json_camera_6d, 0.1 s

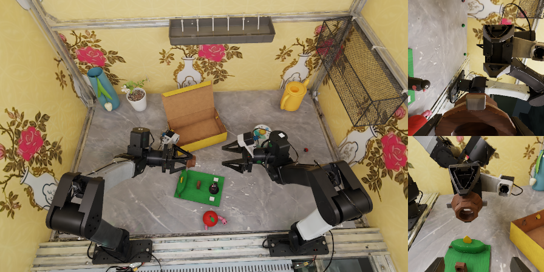R 77 70 835, -100 2 9, 4 -78 62, 59. L -57 89 836, 99 11 11, 15 -56 -82, 60. Camera 919, -2 -55 -84
{"right": {"position": [0.077, 0.070, 0.835], "rotation": [-0.079, -0.622, -0.779, 0.041, -0.783, 0.620], "gripper": 0.059}, "left": {"position": [-0.057, 0.089, 0.836], "rotation": [0.024, -0.822, 0.568, 0.151, -0.559, -0.815], "gripper": 0.060}}

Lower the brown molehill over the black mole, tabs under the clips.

{"right": {"position": [0.072, 0.072, 0.826], "rotation": [-0.038, -0.578, -0.816, -0.015, -0.816, 0.578], "gripper": 0.058}, "left": {"position": [-0.029, 0.074, 0.821], "rotation": [-0.026, -0.836, 0.548, 0.031, -0.549, -0.835], "gripper": 0.050}}
